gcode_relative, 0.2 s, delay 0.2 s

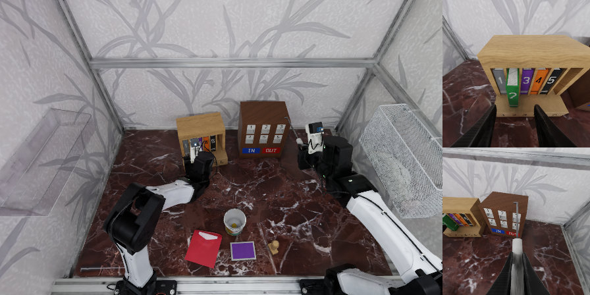R 387 -224 286, 90 15 -40, 18 -98 5, 16. L 468 158 141, 92 19 -35, 20 -98 1, 57. Camera -119 59 889, 64 0 -77, -1 -100 0

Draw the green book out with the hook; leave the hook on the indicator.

T1 G91 G1 X2.3 Y-5.6 Z25.3 A-0.2 B0.3 C4.4 S0.3
T2 G91 G1 X0.0 Y-0.1 Z0.3 A0.0 B0.0 C0.0 S56.9
